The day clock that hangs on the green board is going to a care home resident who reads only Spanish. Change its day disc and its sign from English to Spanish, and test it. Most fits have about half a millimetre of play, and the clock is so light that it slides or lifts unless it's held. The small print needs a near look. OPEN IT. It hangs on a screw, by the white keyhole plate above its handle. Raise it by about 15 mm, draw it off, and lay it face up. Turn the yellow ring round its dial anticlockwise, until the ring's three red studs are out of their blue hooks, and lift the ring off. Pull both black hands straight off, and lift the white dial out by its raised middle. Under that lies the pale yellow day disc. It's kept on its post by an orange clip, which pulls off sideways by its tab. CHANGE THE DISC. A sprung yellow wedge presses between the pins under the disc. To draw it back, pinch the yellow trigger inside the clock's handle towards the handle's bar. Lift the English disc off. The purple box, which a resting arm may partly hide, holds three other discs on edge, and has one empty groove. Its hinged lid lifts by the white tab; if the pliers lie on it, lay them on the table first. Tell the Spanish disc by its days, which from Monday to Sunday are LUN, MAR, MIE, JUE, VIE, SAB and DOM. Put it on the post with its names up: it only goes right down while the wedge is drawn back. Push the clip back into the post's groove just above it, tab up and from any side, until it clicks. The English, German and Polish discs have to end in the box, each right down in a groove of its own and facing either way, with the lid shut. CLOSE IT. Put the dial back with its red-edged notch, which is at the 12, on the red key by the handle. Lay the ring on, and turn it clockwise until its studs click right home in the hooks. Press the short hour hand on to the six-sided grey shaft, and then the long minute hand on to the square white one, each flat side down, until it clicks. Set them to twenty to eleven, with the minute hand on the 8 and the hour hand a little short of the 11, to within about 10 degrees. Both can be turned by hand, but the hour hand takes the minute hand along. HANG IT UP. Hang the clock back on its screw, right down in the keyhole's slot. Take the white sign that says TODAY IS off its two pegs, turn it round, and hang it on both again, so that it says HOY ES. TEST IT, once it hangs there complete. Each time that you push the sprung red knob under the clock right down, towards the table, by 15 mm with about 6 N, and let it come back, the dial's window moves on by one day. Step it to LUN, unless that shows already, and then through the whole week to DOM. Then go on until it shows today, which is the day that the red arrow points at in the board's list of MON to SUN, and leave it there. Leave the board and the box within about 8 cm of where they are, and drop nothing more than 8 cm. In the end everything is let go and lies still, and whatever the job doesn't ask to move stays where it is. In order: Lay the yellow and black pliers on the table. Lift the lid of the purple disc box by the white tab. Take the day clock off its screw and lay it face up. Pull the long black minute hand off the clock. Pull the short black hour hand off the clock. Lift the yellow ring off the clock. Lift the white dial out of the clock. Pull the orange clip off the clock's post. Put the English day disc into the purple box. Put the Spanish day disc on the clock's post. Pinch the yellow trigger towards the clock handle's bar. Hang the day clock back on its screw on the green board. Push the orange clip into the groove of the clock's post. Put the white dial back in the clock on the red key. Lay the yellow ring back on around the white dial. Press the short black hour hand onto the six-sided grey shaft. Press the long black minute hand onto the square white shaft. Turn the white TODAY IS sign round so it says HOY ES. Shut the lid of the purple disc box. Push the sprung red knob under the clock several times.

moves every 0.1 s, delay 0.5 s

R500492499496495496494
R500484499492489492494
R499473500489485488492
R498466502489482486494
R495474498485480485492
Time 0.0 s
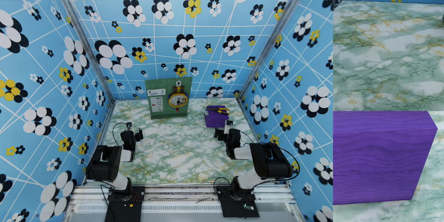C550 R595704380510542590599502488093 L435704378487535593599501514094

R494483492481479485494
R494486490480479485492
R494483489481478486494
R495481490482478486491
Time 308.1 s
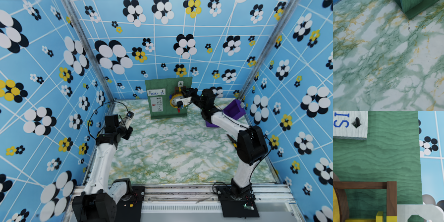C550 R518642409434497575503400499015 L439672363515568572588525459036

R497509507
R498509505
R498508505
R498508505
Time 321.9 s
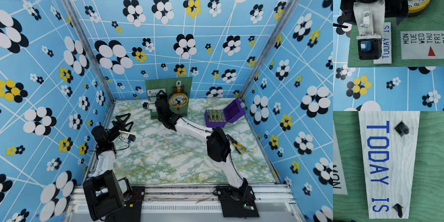C550 R485654408492509599502400510079 L445657368565502576497600499080

R497502517500499500495
R498510516498499498500
R500515516497499496500
R500515515497499496500
R500513511497499497500
R500511510497499497500
R500510510497499497500
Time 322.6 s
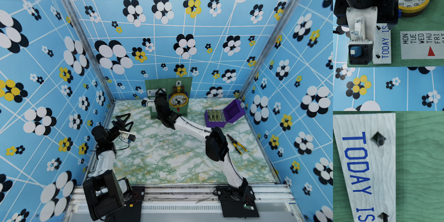C550 R483650410492506599505400507072 L445657368565502576497600499080

R500510512498500497500
R501512510498500497500
R501514507497500497500
R502513505497500497500
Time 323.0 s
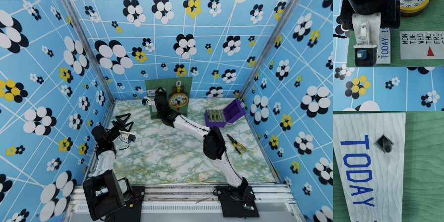C550 R483652414491507599504400507072 L445657368565503576498600498080

R501511504497500497500
R501510504498500498500
R501510504498500498500
R502510503
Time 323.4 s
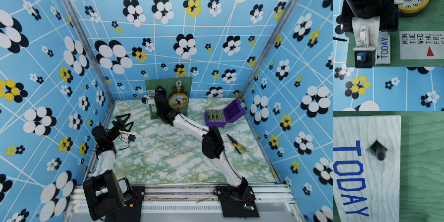C550 R483651416491506599505400507072 L445657368565503576498600498080

R502508502
R501505501
R500504500
R499504499
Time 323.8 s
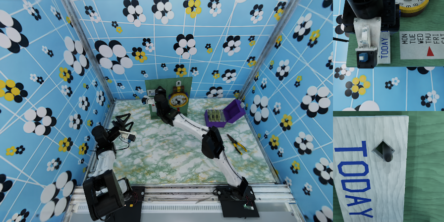C550 R483652416491507599504400508072 L445657368565503576498600498080

R499504500
R500503500
R500503500
R499503500
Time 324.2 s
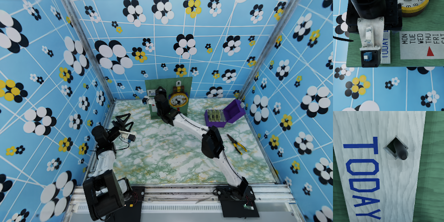C550 R483653417492508599503400509072 L445657368565503576498600498080

R500503500
R500502500
hold
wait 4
R500499501
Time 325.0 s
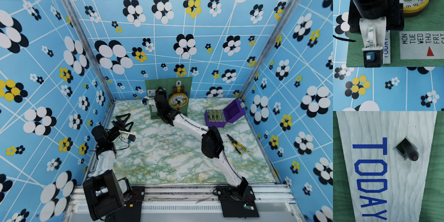C550 R483654417492509599502400509072 L445657368565503576498600498080

hold
R501500502
R501499502500500500460
R501499502500500500460
R501498501500500500460
R501501501499500500460
R502501501499500500460
R502501501499500500460
R502500495
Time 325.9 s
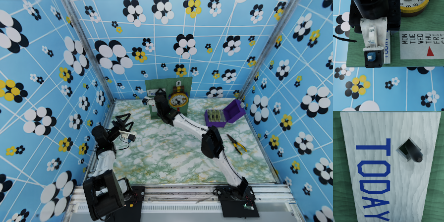C550 R483655417491509599502400509053 L445657368565503576498600498080

R503499488
R504498482
R504496475499499499490
R512495467499494499490
